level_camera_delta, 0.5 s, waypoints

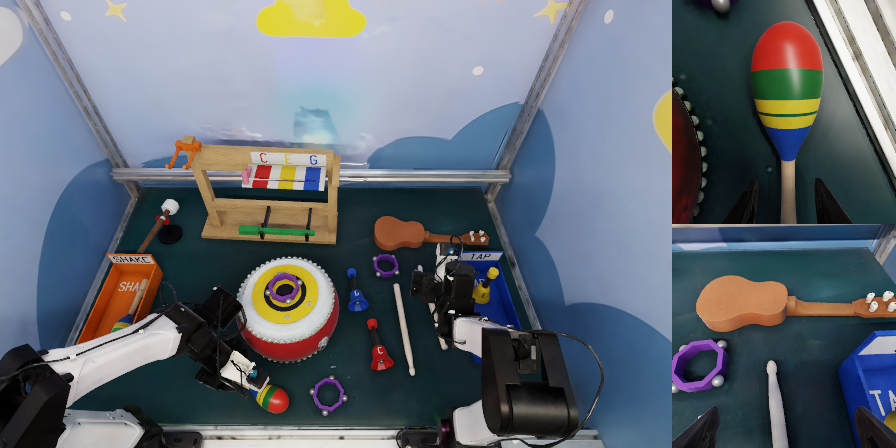R 259 812 508, 3 53 84, 100 -1 -3, 95. L -196 851 264, 36 92 -15, -44 3 -90, 40. Camera 893, 1 77 64, 100 -1 0

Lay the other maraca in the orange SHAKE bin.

R500500500 L503517498499499503501
